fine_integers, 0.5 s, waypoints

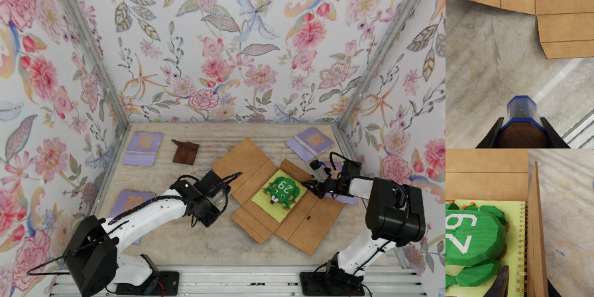R 371 -293 50, 53 61 -59, 74 -67 -2, 26. L 198 104 105, 19 -21 -96, -72 -69 1, 36. Camera -136 65 878, 64 -1 -77, 0 -100 1
37126,-29270,5031,-22933,-10122,-11519,2573,19804,10359,10466,27538,-11768,3948,3649

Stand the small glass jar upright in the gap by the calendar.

37125,-29271,5037,-22936,-10110,-11534,2568,24019,1492,13849,28171,-11522,3470,3136
